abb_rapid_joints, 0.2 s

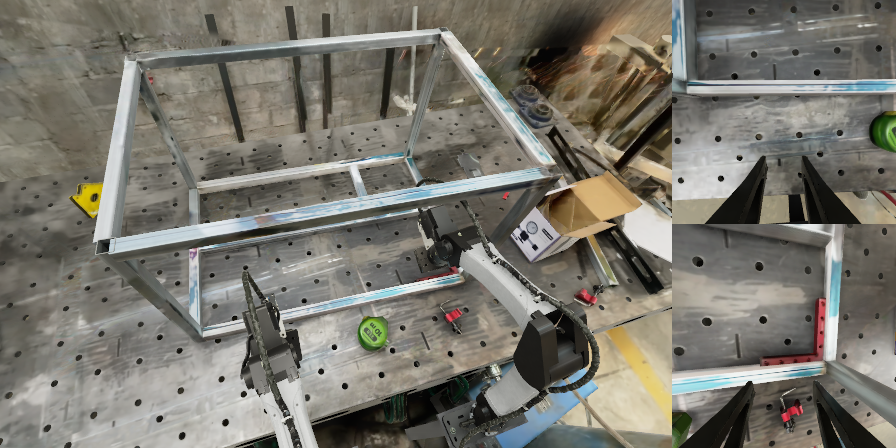R joints 3 100 81 -54 14 4, 388 -227 124, 30 -22 -93, -8 -98 21, 59. L joints 6 72 59 -54 4 9, 286 226 149, 41 -4 -91, -8 -100 0, 36. Camera 58 188 954, 52 -20 -83, -31 -95 3
T_ROB_R: MoveAbsJ [3.4,99.6,80.6,-53.6,13.9,3.8], vmax, fine, tool0;
T_ROB_R: g_MoveTo 59.2;
T_ROB_L: MoveAbsJ [5.6,71.9,59.1,-53.5,4.2,9.4], vmax, fine, tool0;
T_ROB_L: g_MoveTo 36.4;

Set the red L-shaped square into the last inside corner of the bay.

T_ROB_R: g_MoveTo 59.6;
T_ROB_L: g_MoveTo 36.3;
